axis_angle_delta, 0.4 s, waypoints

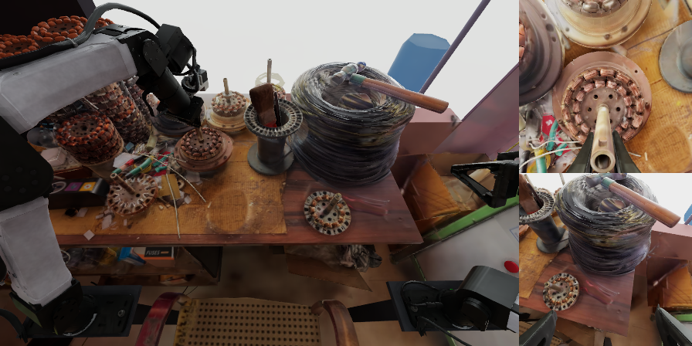R 175 -337 288, 79 19 -58, 23 -97 0, 91. L 431 196 153, 30 -15 -94, -41 -91 1, 15. Camera -26 24 549, 59 -1 -81, -1 -100 1

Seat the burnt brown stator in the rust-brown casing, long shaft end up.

right position: 0.0 0.0 0.0; gripper: 9.2
left position: 0.0 0.0 -0.4; rotation: -0.41 -0.91 -0.01 0.3; gripper: 4.4
